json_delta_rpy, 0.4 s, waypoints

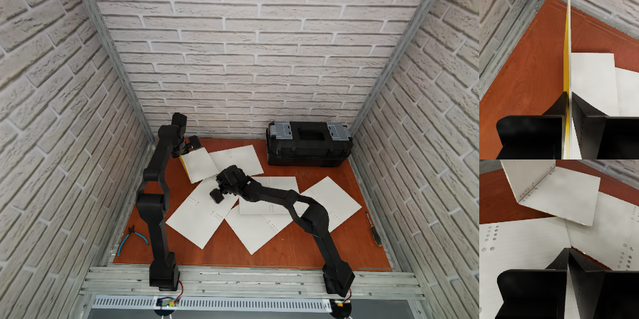R 402 139 57, 54 56 -63, 74 -67 4, 0. L 487 330 171, 38 21 -90, 49 -87 0, 2. Camera -122 52 890, 63 0 -78, 1 -100 1

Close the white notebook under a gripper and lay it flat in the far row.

{"right": {"position": {"x": 0.1, "y": 0.1, "z": 0.1}}, "left": {"position": {"x": 35.6, "y": 76.7, "z": -3.1}, "rotation": {"roll": 0.7, "pitch": -1.4, "yaw": -12.9}, "grip": 0.00}}
